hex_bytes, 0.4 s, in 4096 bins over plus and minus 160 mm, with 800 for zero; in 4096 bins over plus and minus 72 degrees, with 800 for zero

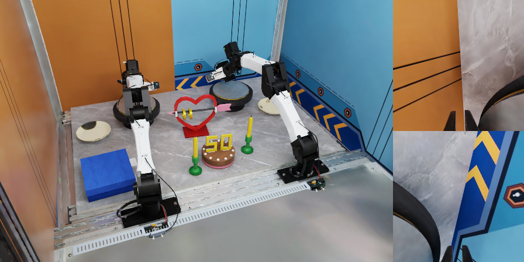R 113 816 1538, -42 71 56, -41 -71 57, 11. L -302 827 1417, -17 66 73, 15 75 -64, 11. Camera 920, 0 60 80, 100 0 0

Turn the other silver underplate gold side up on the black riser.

8117F07F7800800800E5A7F78217F17FA800800E52
